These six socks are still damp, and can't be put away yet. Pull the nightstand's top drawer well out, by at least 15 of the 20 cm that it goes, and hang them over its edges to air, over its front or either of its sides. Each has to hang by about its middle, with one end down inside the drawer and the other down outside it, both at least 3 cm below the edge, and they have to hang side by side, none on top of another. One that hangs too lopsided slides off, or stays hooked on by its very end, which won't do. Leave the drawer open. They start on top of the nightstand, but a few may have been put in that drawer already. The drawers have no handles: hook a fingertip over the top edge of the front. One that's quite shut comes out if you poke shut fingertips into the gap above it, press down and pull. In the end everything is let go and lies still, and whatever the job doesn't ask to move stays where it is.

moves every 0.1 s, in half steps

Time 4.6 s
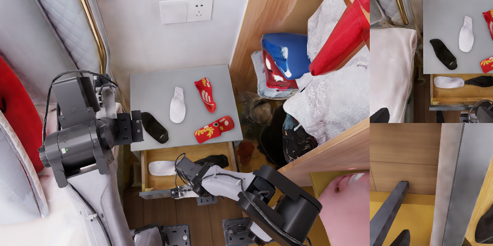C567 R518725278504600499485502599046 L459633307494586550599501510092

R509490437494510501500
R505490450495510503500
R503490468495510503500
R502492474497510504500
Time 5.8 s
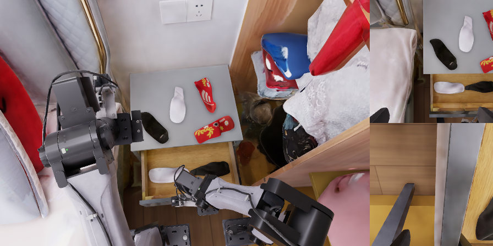C567 R518724270503600500489500599045 L459633307494586550599501510092

R504498486494500501500
R504498486494500499500
R503494492
R500490498496500501500
R497472508
R495454518498500502500
R495416532500498502500
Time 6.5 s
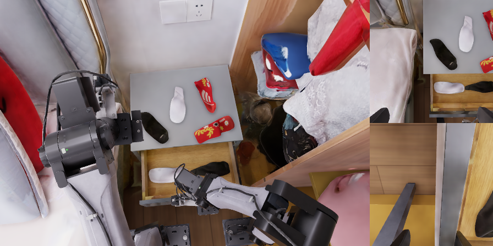C567 R518721270502600499490501600045 L459633307494586550599501510092

R495386546500494502500
R500388585504486503508
R508406616504476501508
R521444647503466496515
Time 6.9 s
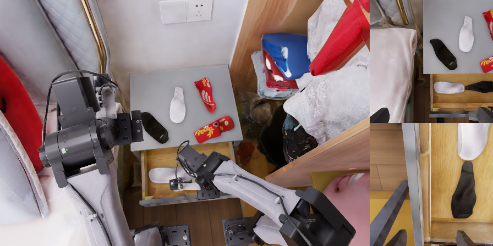C567 R518705283499600499489501599055 L459633307494586550599501510092

R525468667503456494511
R523482681503450496515
R521482691506446499510
R518482682508446501515
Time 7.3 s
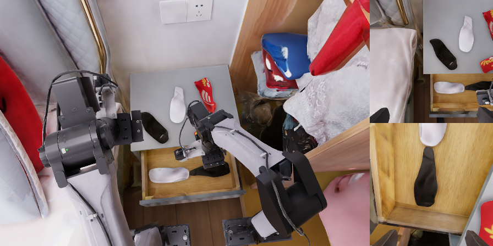C567 R520702306501600496476504597071 L459633307494586550599501510092

R520484669506450499511
R519490624504458499506
R517494589505468497500
R517498549503478496500
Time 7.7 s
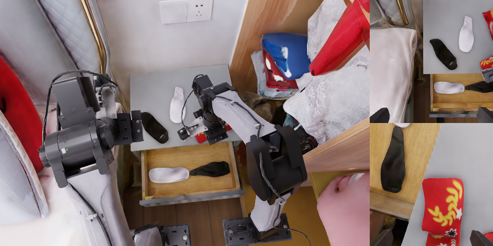C567 R521700327499600497457502590082 L459633307494586550599501510092

R514500532503486496500
R512502528503492496500
R512502530505494497500
R510502532507496497500
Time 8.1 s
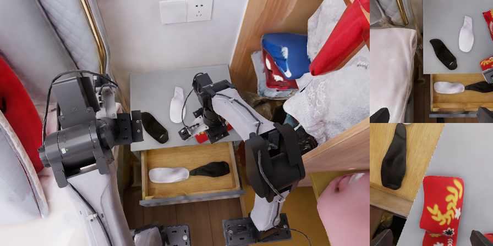C567 R522700327500600496453504588082 L459633307494586550599501510092

R510502528506498499500
R507500519507500497500
R504500515
R502500512
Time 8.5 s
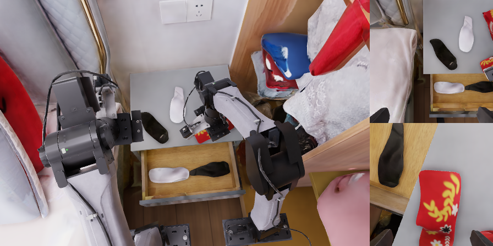C567 R523700329500600497453503588082 L459633307494586550599501510092

R501500510
R499500510
R499500508
R497500504
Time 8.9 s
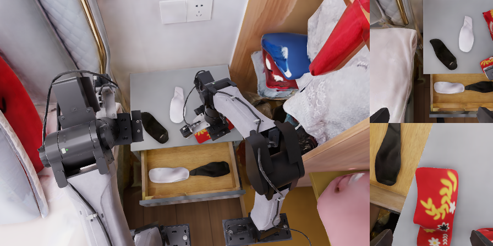C567 R523700330501600498453502588082 L459633307494586550599501510092

hold
hold
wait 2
R500512500
R502524500
